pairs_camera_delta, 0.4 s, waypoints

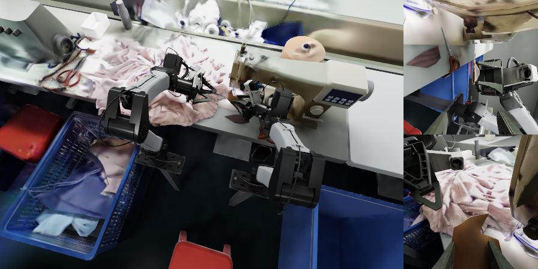R 143 -140 799, -72 -45 53, 68 -58 44, 38. L 37 -158 784, 95 23 23, 31 -36 -88, 56. Camera 833, 0 -42 -91

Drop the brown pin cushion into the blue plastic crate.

R: position x=-13 y=+3 z=+1 rotation rx=-0.4 ry=-2.9 rz=-4.1 grip=-38 | L: position x=+0 y=+0 z=+0 rotation rx=-0.1 ry=-0.1 rz=+0.0 grip=-1
